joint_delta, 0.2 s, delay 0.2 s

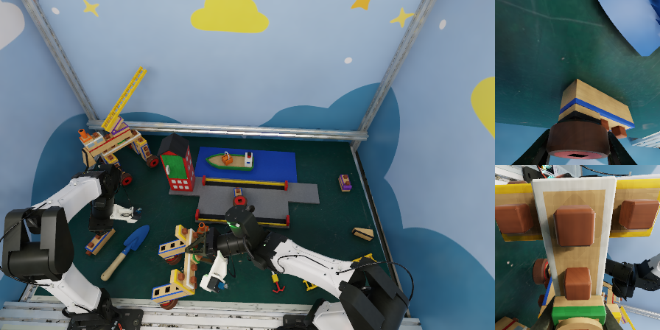R joints 52 78 43 7 -41 -104, 149 59 177, -10 92 -38, 7 38 92, 31. L joints 5 97 64 -60 -21 81, 271 394 61, -9 35 -93, -97 -25 0, 51. Camera -115 -76 901, 62 -1 -78, 3 -100 3

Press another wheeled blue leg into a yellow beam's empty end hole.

R500500500500500500469 L500482485518501551460
